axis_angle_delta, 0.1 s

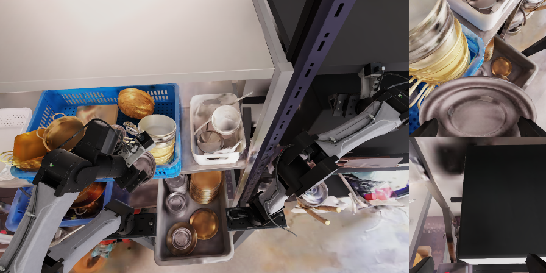R 270 -505 773, 84 -1 -54, -1 -100 1, 92. L 117 138 692, 35 -37 -86, -79 -62 -6, 81. Camera -175 -36 1307, 53 -3 -85, -7 -100 0

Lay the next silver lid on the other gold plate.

right position: 0.0 0.0 0.0; rotation: 0.43 -0.72 0.54 0.1
left position: -1.1 -1.9 -2.9; rotation: 0.35 0.92 -0.15 9.2; gripper: 9.2
